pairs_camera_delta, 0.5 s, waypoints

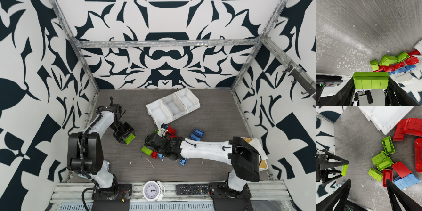R -34 204 796, -39 4 92, 84 43 34, 74. L -169 196 843, 37 65 67, 70 -66 26, 63. Camera 884, -1 -61 -79

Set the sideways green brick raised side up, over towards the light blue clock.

R: position x=+5 y=+6 z=+25 rotation rx=-7.6 ry=+1.6 rz=-18.9 grip=+1 | L: position x=-66 y=-5 z=+47 rotation rx=+5.0 ry=-16.1 rz=+8.9 grip=-11
